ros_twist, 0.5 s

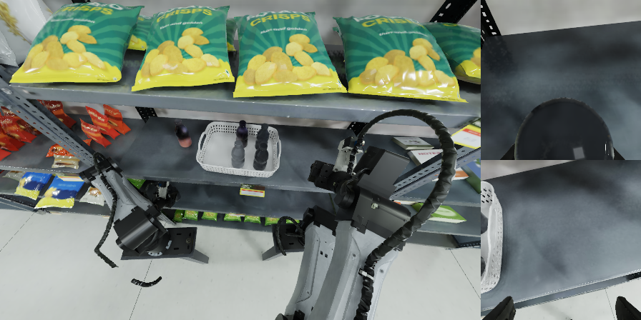R 158 -288 163, 74 -22 -63, -33 -94 -6, 81. L 299 351 -256, 82 -23 -52, -27 -96 0, 56. Camera -85 -2 561, 59 -4 -81, -4 -100 2

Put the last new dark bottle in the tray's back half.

right_twist: {linear: {x: 0.000, y: 0.000, z: 0.000}, angular: {x: 0.00, y: 0.00, z: 0.00}}
right_gripper: {position: 0.081}
left_twist: {linear: {x: -0.128, y: 0.070, z: 0.101}, angular: {x: -0.13, y: 0.09, z: 0.20}}
left_gripper: {position: 0.015}
